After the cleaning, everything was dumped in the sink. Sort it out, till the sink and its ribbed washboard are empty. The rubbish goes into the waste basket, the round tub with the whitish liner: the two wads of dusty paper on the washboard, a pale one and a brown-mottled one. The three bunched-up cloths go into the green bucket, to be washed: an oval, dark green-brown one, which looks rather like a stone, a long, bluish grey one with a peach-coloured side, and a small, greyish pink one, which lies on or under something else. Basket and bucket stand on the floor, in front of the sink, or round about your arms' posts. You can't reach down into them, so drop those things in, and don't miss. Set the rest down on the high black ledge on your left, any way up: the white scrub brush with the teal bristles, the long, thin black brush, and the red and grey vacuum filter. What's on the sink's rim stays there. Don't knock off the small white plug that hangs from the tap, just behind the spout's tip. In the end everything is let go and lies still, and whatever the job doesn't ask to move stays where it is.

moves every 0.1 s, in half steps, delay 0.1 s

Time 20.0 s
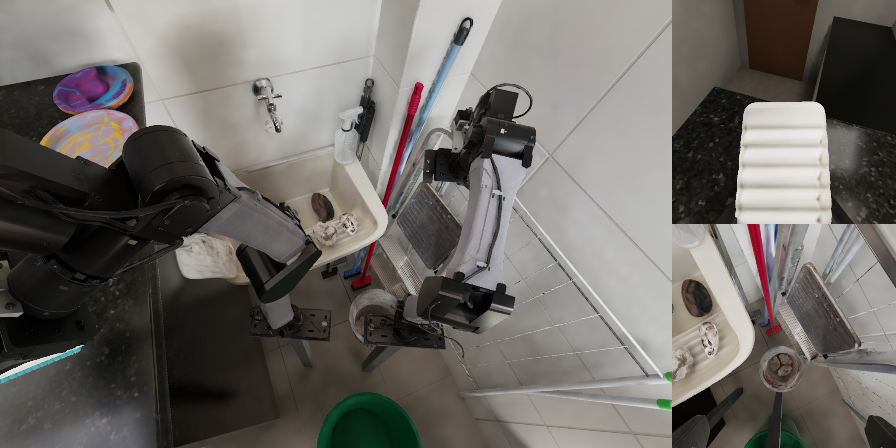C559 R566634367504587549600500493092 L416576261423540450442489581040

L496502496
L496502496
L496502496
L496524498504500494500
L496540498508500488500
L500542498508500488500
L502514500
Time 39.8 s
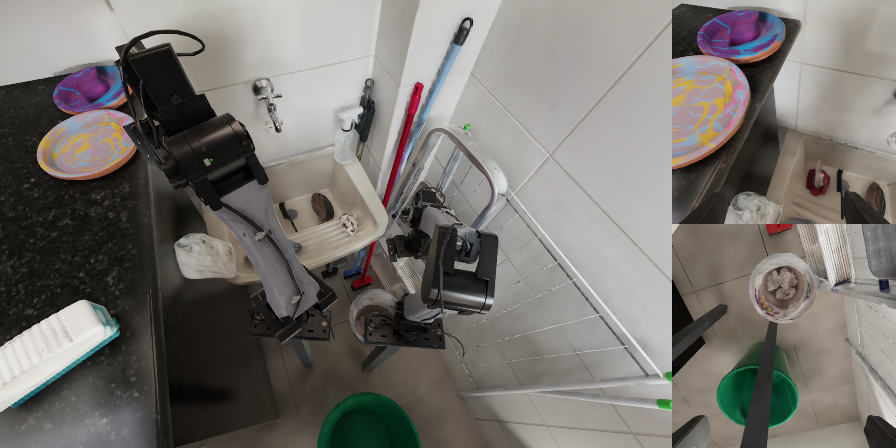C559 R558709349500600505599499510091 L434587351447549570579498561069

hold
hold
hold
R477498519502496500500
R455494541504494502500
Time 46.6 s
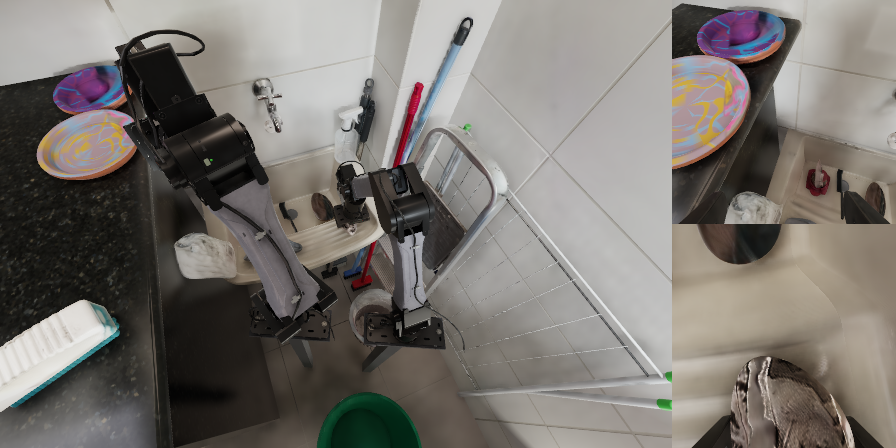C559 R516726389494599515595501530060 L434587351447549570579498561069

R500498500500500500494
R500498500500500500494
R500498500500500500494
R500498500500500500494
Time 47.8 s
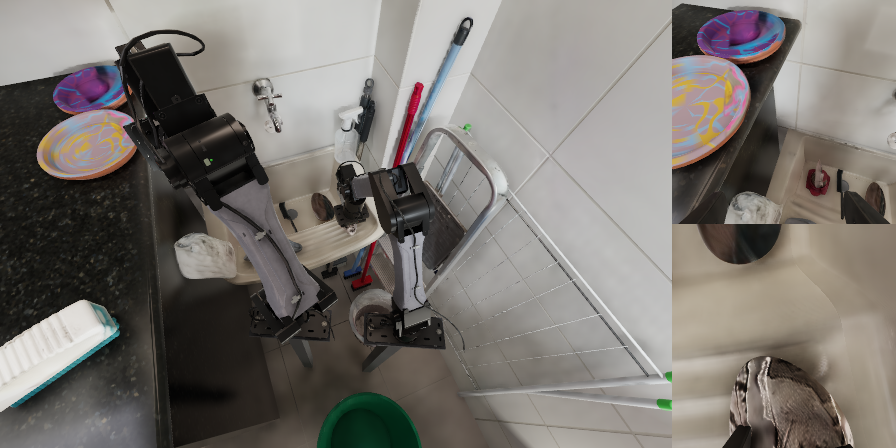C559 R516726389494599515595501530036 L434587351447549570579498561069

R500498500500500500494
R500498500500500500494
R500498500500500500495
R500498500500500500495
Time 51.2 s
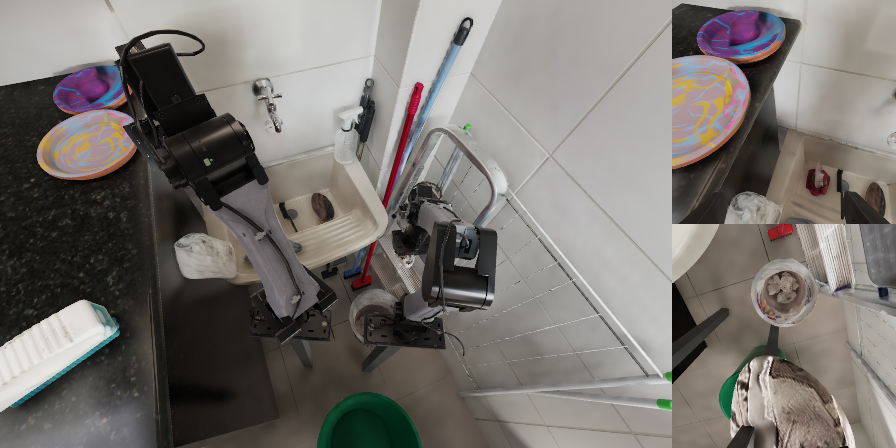C559 R556707352500600505600499510033 L434587351447549570579498561069

R511498480
R507498484
R502498486
R502496488
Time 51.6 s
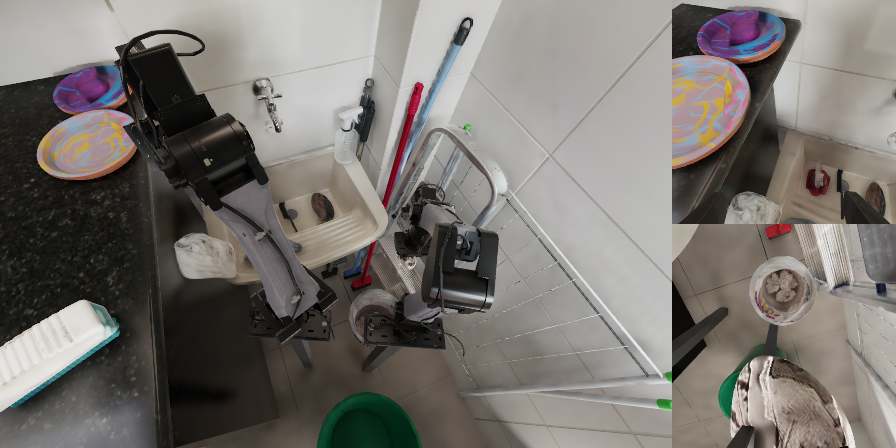C559 R558708351500600505600499509033 L434587351447549570579498561069

R502496488
R502496488
R500498488
R500500490
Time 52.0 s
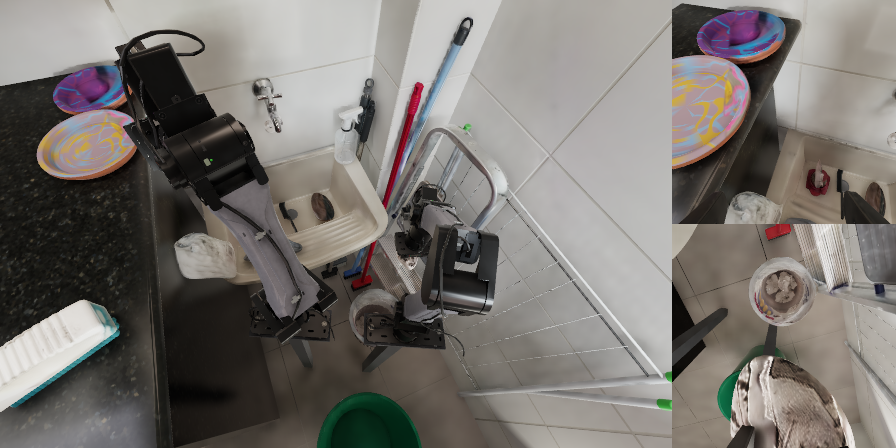C559 R558707351501600506600499510033 L434587351447549570579498561069

R498500492
R500500494
R498500496
hold
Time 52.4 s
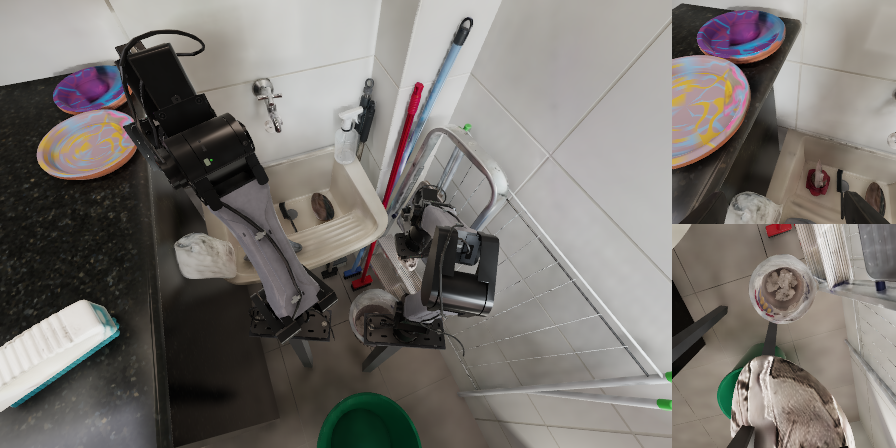C559 R558707350500600505599499510033 L434587351447549570579498561069

hold
hold
hold
R500500500500500500540
R500500500500500500540
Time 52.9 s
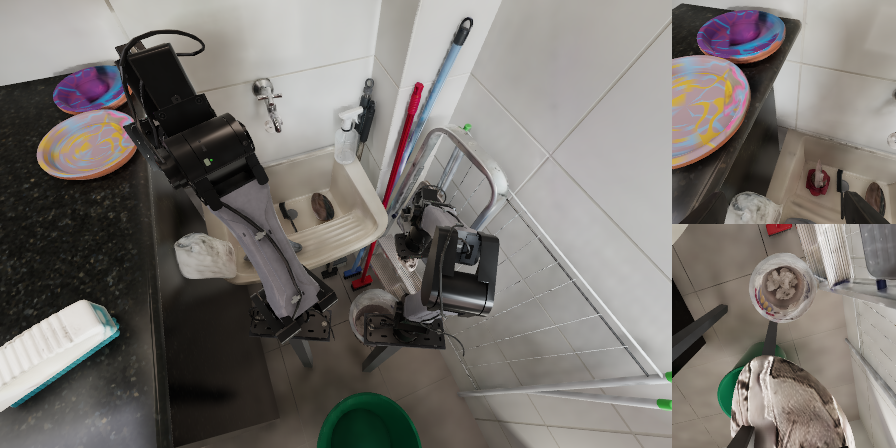C559 R558707349500600504599499510041 L434587351447549570579498561069

R500500500500500500540
R500500500500500500520
R500500500500500500512
hold
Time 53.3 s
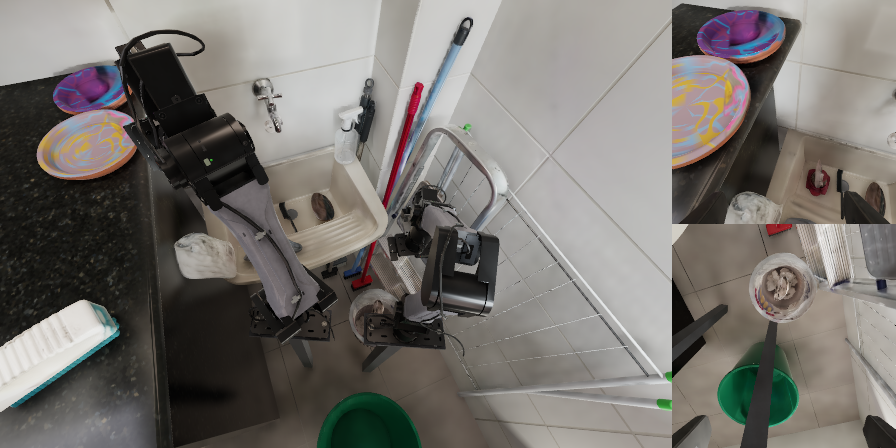C559 R558707349500600504599499510091 L434587351447549570579498561069

hold
hold
hold
hold
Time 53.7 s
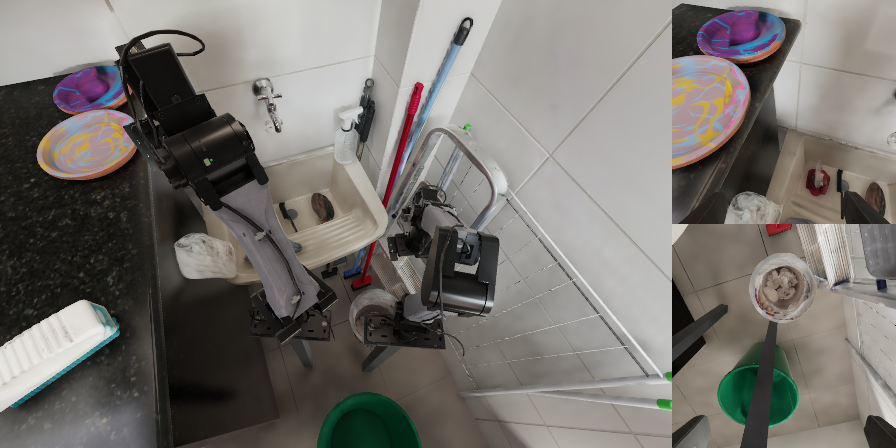C559 R558707349500600504599499510091 L434587351447549570579498561069

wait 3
R472496513504498502500
R445494524506496502500
R423492536508494504500
R415488545512496506495
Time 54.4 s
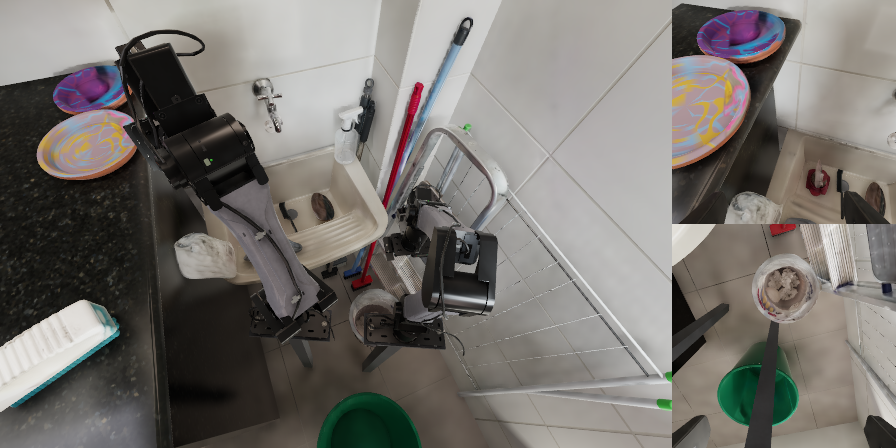C559 R554707350500600504599499514091 L434587351447549570579498561069

R416486555514502506495
R414484565516504509495
R412486571516504509494
R410488573518504509495
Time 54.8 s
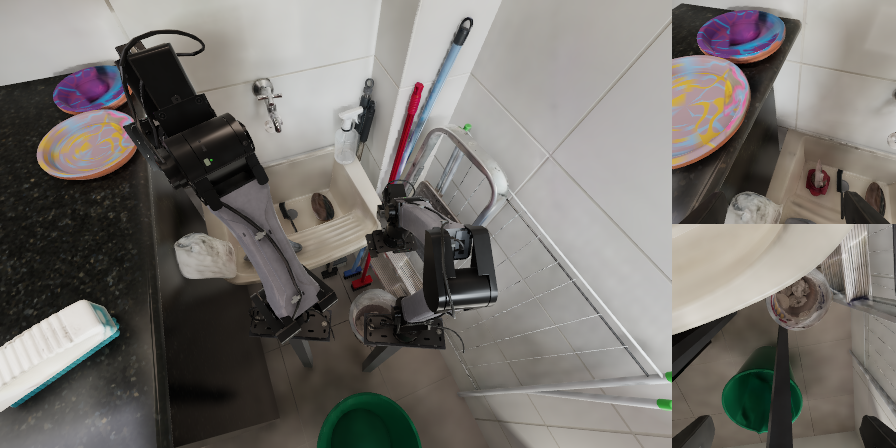C559 R541706353498600506598500520085 L434587351447549570579498561069

R408488575518502511500
R406486575520502511500
R404486577520502511500
R400486577520502511500
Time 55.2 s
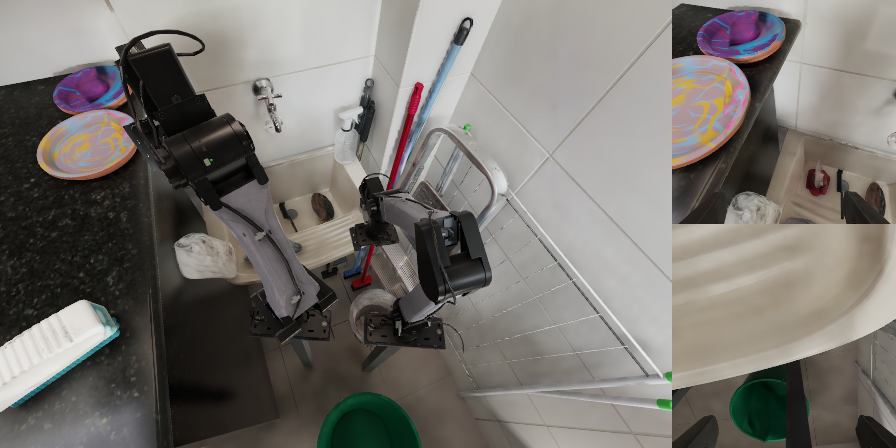C559 R528704358496599510597502523082 L434587351447549570579498561069

R400488577520502511495
R400488577520502511495
R400488575520500511495
R398488575520500511494
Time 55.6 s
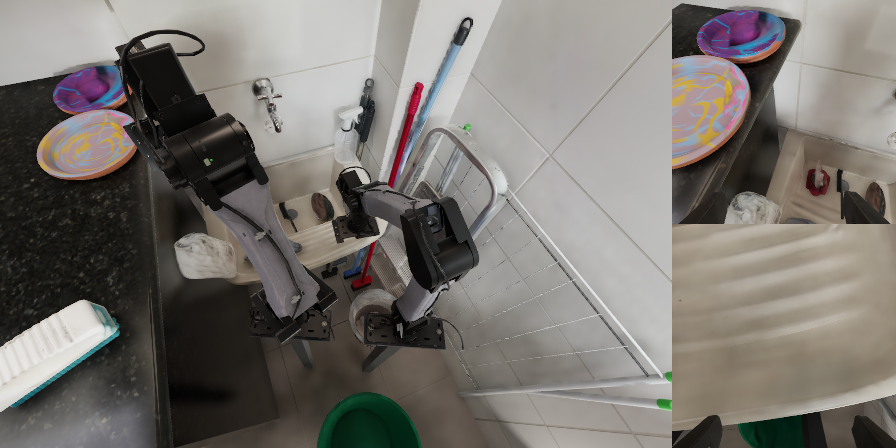C559 R515703365492599514596504526077 L434587351447549570579498561069

R398490575520500511495
R398490575520500511500
R398494575520500509500
R396496575522500509500
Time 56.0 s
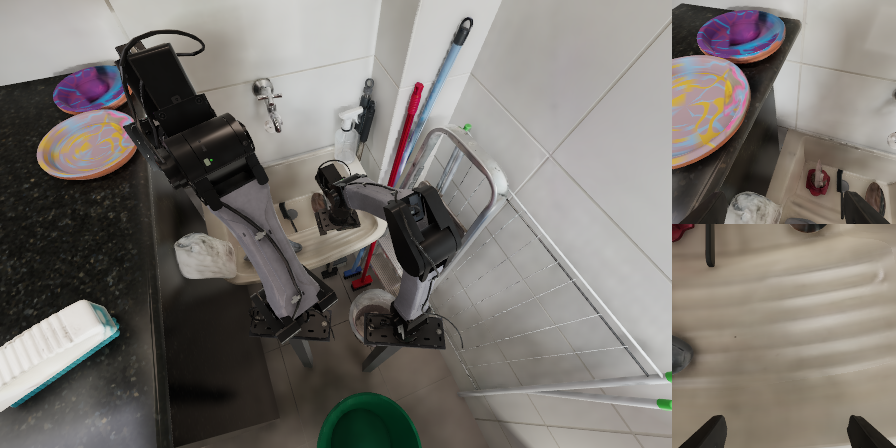C559 R501702371488598517595506530072 L434587351447549570579498561069

R396498575522498509500
R396502573522498509495
R396504575522498511495
R394506573522498511500
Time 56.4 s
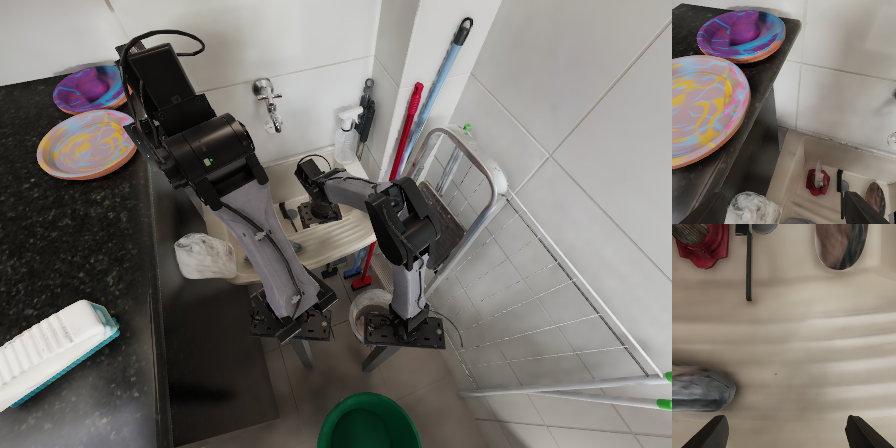C559 R488702377486597521594507534069 L434587351447549570579498561069

R392508573522498511500
R390510571522498511500
R390512571522498511500
R392516569520498511500
